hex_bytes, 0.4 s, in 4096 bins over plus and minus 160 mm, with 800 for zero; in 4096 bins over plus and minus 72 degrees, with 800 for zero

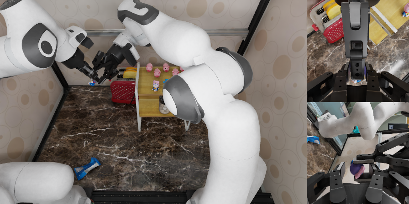R -231 467 524, -59 36 -72, -30 -93 -22, 47. L -241 459 516, 27 93 25, 76 -5 -65, 27. Camera 892, 0 77 64, 100 0 0

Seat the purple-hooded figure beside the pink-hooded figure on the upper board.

7FD8028067FF7FB801FFA800800800800800800FFB
